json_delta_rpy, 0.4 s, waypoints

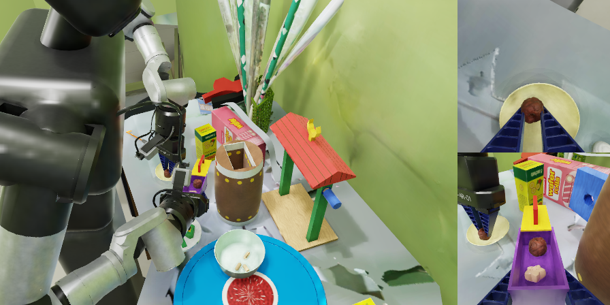R 200 90 80, 31 86 -40, 94 -35 -1, 52. L 132 237 26, -20 -17 -97, -64 77 -1, 20. Camera 169 -611 851, 14 73 -67, 98 -19 0

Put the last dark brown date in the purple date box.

{"right": {"position": {"x": 0.0, "y": 0.6, "z": 0.8}, "rotation": {"roll": 0.0, "pitch": 0.0, "yaw": 0.1}, "grip": 0.10}, "left": {"position": {"x": 0.0, "y": 0.0, "z": 30.0}, "rotation": {"roll": 0.3, "pitch": 0.0, "yaw": 0.4}, "grip": 0.15}}
